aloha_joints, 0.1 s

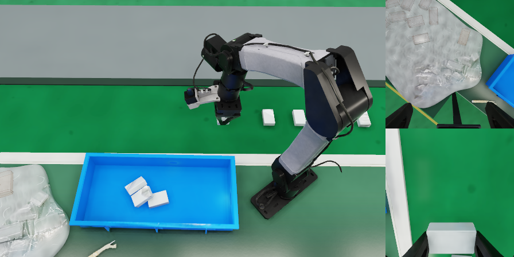R joints -1 86 60 -61 -5 -57, 261 -293 78, 4 10 -99, 84 -54 -2, 54. L joints 12 77 98 -85 6 10, 275 354 295, 44 0 -90, 1 -100 0, 92. Camera -88 72 800, 42 -32 -85, -60 -80 0
[0.214, 1.349, 1.718, -1.479, 0.104, 0.181, 1.00, -0.010, 1.506, 1.052, -1.064, -0.083, -1.001, 0.59]

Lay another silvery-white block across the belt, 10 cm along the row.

[0.214, 1.349, 1.718, -1.479, 0.104, 0.181, 1.00, -0.250, 1.538, 0.971, -0.920, -0.106, -1.179, 0.47]
